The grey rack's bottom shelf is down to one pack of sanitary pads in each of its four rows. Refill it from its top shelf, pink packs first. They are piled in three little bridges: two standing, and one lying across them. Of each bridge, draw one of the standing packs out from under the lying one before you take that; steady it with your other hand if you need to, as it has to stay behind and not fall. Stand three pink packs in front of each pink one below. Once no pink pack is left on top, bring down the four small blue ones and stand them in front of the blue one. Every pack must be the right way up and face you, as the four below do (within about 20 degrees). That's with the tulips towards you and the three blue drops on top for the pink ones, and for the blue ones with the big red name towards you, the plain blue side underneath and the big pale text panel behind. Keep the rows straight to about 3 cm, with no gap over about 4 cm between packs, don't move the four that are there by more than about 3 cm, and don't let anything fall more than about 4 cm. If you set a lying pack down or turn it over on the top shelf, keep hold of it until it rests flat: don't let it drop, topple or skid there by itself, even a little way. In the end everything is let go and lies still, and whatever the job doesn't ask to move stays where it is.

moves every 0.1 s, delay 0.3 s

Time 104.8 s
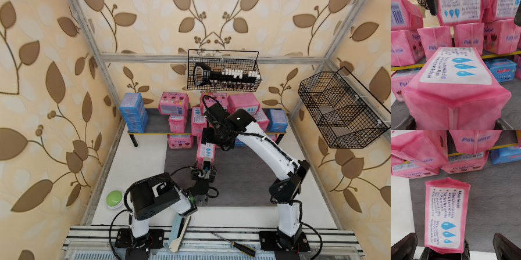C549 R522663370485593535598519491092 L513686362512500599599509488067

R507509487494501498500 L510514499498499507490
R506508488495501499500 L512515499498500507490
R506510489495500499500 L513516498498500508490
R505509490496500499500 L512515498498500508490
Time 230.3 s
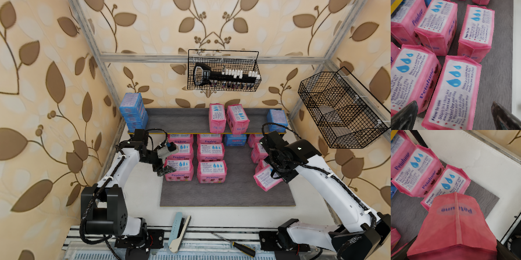C549 R591669341535589531553508416071 L475685357571568519527499404092

R517531470485514516490 L505489502504499497500
R515532472485513517490 L504489502504499496500
R513534475485512518490 L504489502504499496500
R512535477485512519490 L505489502503499497500
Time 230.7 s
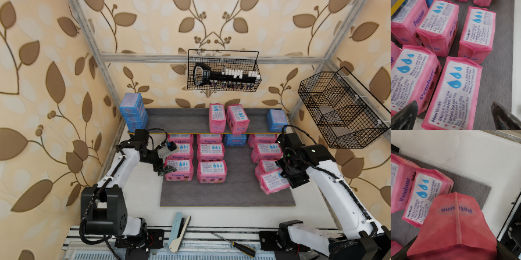C549 R600675336526595519531511406071 L475685358571568519528498404092

R508537481486510518490 L504489502503499497500
R503537484486508517490 L504490502503499497500
R498534486488505516490 L503492502503499497500
R495529489489502513490 L503493501503499498500
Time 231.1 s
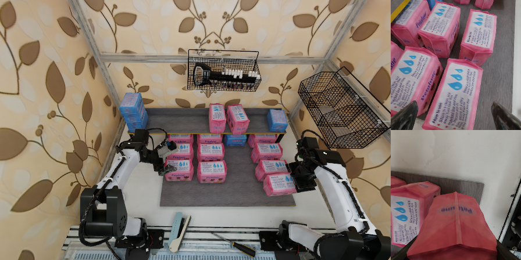C549 R610685333513599511507510401071 L476684358572567521530498405092

R492524489490500511490 L503493501502499498500
R490522489490499509490 L503493501502500498500
R490520486489499509490 L502494502
R490517484489499508490 L502496501
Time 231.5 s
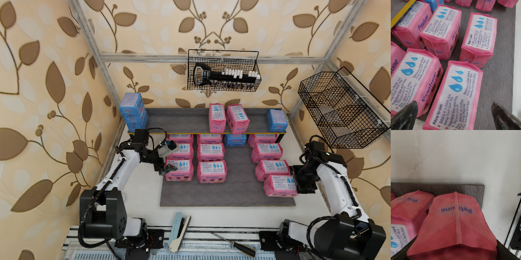C549 R612692334505600508499508400070 L476683358572566522531498405092

R490516483488499507490 L501497501
R489517483488498507490 L501497502501499499500
R489518484488498507490 L501497501
R489517484489498507490 L501498501
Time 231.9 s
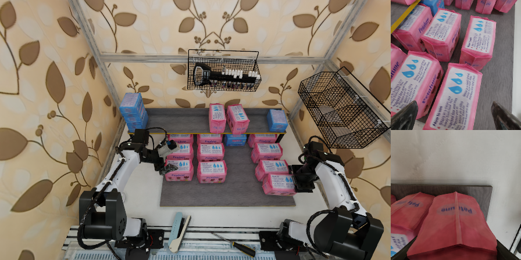C549 R612695336503600509498509400070 L477683358573565523531499405092

R489514483489498506490
R489511482490498506490
R489510482489499506490
R490510481489499506490
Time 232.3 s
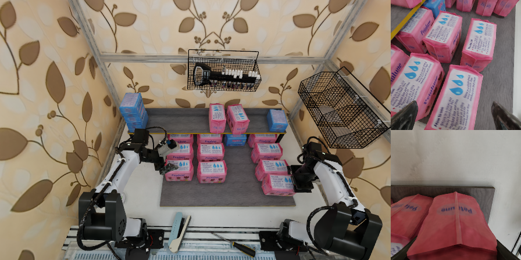C549 R613697337503600508498508400070 L477682359573564524532499405092

R490509481489499506490
R490508481490499506490
R491505483491499505490
R493503485493499503490
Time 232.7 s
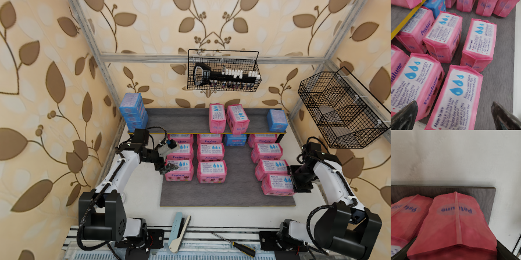C549 R612698337502600507498507400070 L477682359573564524532499405092

R496501489495499502490
R498500493497499501490
R499500496
hold
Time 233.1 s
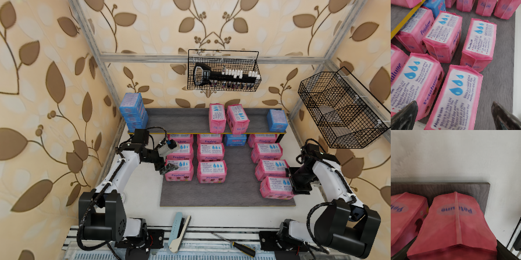C549 R611700334498600502498502400070 L477682359573564524532499405092

hold
hold
hold
R501501501500500500523 L507496504501496500500
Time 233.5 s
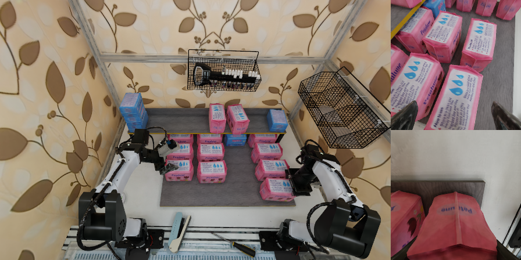C549 R610700332497600499499499400070 L477682359573564524532499405092

R501503501500500500523 L513493508501491499500
R500503501500500500521 L521487514502485499500
R501502501 L523482522503478500500
R501502501 L524480529504473500500
R501502502 L523479533504470499500
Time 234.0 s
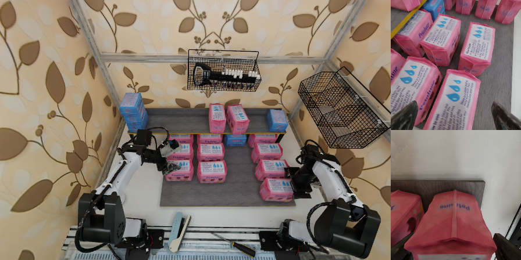C549 R610700332497600499499499400091 L481681358574563525534498406092

R501499502 L521479537504467499500
R501495502 L520477539505465498500
R502492502 L520473540507465498500
R502489502 L521468543508464497500
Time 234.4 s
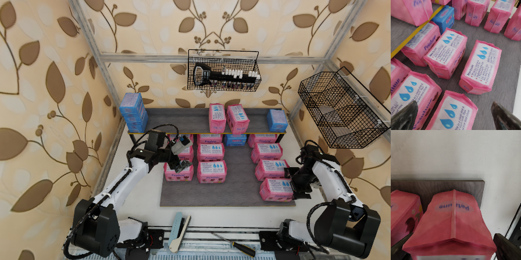C549 R610700332497600499499499400092 L494676361568562539551498414092

R502484502 L521465546509464497500
R502481503 L520464545509463496500
R501476503 L519464544509463496500
R500473502501499499500 L518464542509463496500
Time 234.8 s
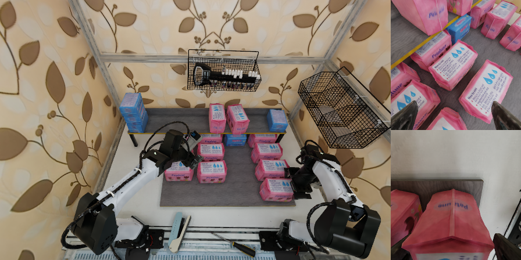C549 R610699332497600498499498400092 L503674366558563552568499426092

R496468507502495498500 L517465540509464496500
R492466510503491497500 L515469537508464497500
R488467516505486496500 L513472535507464498500
R487470519505483495500 L512474533507464499500
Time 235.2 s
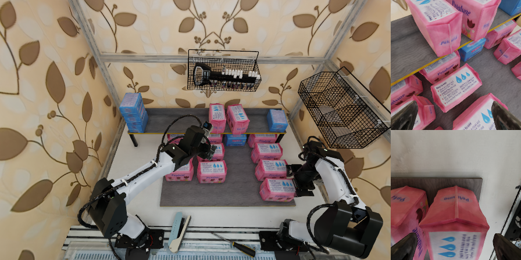C549 R610693333497600500500500400092 L516666374544559568584500446092

R487474521506481495500 L510477533506465499500
R488477522506480494500 L507481531506467500500
R494483517505486494500 L497487524505473501500
R495485517505487494500 L490495520504478503500
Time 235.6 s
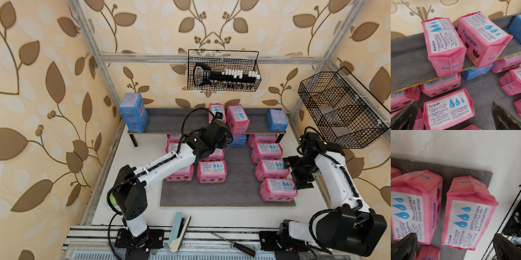C549 R605684338498600506515506401092 L527659383526555579595498470092

R496486517506488494500 L486498517503483504500
R495485519506487494500 L489496519504486503500
R498486516506490494500 L490497516504488503500
R499487516506492494500 L489498514504490503500
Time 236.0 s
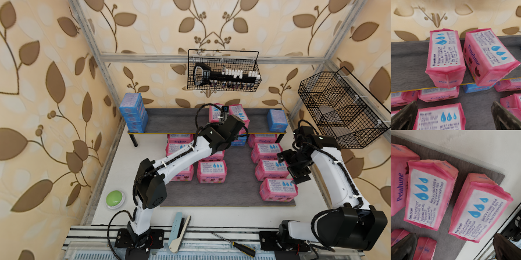C549 R600680343499600510533509406092 L532656390510553584599497490092

R500489514506493495500 L489497513504492503500
R499489515506494495500 L488496513504493503500
R500489516506494495500 L490496512504493503500
R499488517507494495500 L490496513504493503500
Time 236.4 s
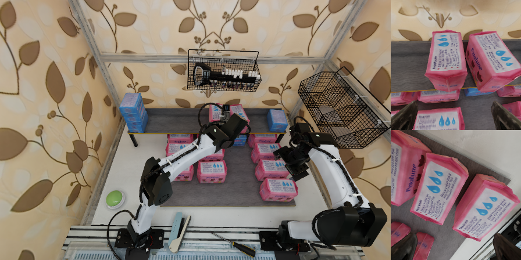C549 R598678346500599512542511410092 L533657392507553584600497494092

R500488518507494496500 L489497514504493503500
R500489516507495496500 L488497514504493503500
R502490514506497496500 L487496513504493503500
R503491512505498497500 L488495513504493503500
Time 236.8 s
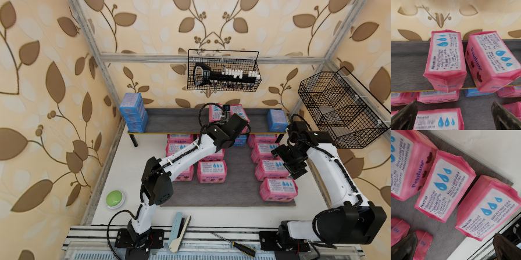C549 R596677347501599514548512413092 L534658392507553584600497494092

R504491512505499497500 L488495512504493503500
R504492511505500497500 L488495512504493503500
R504492510505500497500 L488495512504493503500
R503493509504500497500 L489496510504494503500
